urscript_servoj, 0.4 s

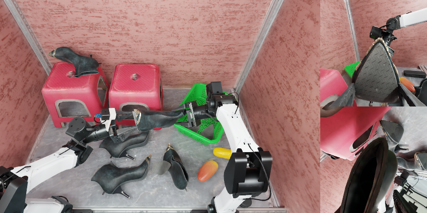R joints 2 94 86 -60 -58 70, 342 -145 252, 16 85 -51, -76 -22 -62, 53. L joints -26 77 37 50 46 -3, 287 32 299, 30 -95 12, -95 -31 -8, 65. Camera -121 -69 891, 63 -1 -78, 0 -100 1
servoj([0.0428, 1.6385, 1.4940, -1.0414, -1.0120, 1.2227]) # right
rq_move(113) # right
servoj([-0.4484, 1.3409, 0.6531, 0.8806, 0.8096, -0.0500]) # left
rq_move(79) # left

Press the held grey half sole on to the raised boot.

servoj([0.0580, 1.6353, 1.4868, -1.0396, -1.0203, 1.2295]) # right
rq_move(224) # right
servoj([-0.5066, 1.3816, 0.6990, 0.8772, 0.7367, -0.0292]) # left
rq_move(93) # left
